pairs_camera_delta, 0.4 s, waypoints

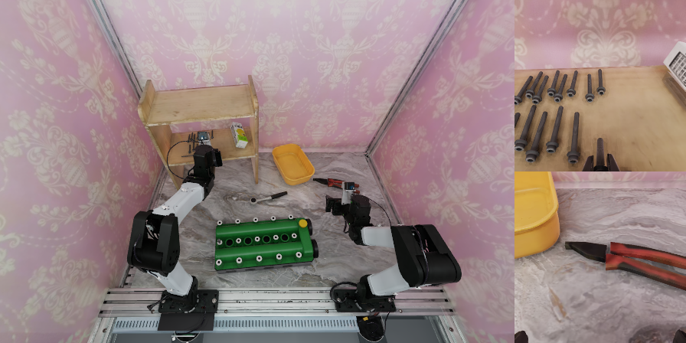R 356 114 934, -3 -42 91, 100 -1 3, 95. L -198 -91 882, -12 -58 81, 99 -11 7, 9. Camera 885, 0 -63 -77

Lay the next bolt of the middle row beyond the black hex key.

R: position x=+0 y=+0 z=+0 | L: position x=-16 y=-35 z=+35 rotation rx=-0.8 ry=-1.1 rz=+0.2 grip=-9
